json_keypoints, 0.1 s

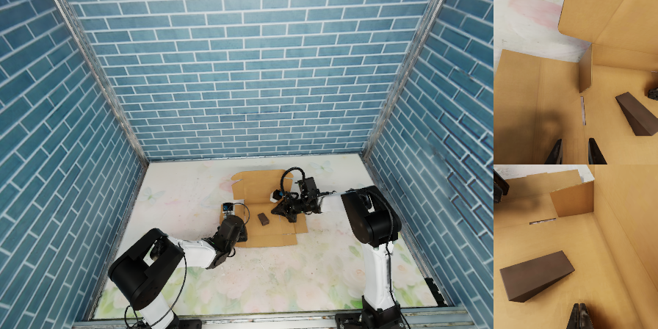R 409 -60 16, 17 81 -57, 98 -21 0, 0. L 342 89 43, 77 -23 -60, -5 -95 30, 23. Camera -115 43 857, 69 0 -72, -3 -100 -3
{"right": {"points": [388.3, -157.1, 83.9, 399.3, -58.4, 15.9, 418.8, -62.5, 16.0]}, "left": {"points": [249.8, 116.3, 115.5, 340.7, 68.4, 49.8, 342.6, 108.9, 36.8]}}

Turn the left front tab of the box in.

{"right": {"points": [388.3, -157.0, 83.5, 399.3, -59.9, 13.2, 418.8, -64.2, 13.1]}, "left": {"points": [239.3, 141.3, 123.2, 314.1, 72.2, 56.0, 316.4, 109.9, 34.0]}}
